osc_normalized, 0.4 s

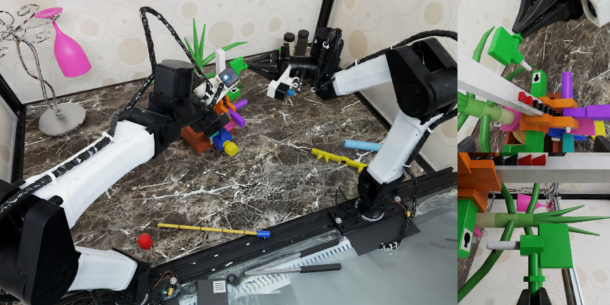R 380 -122 247, 40 91 2, -3 0 100, 9. L 289 17 249, 62 -65 -45, -76 -36 -54, 94. Camera -237 166 730, 59 -21 -78, -34 -94 0

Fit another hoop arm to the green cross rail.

[0.005, -0.002, -0.075, 0.004, -0.014, 0.001, 1.00, 0.000, 0.000, 0.000, 0.000, 0.000, 0.000, -1.00]
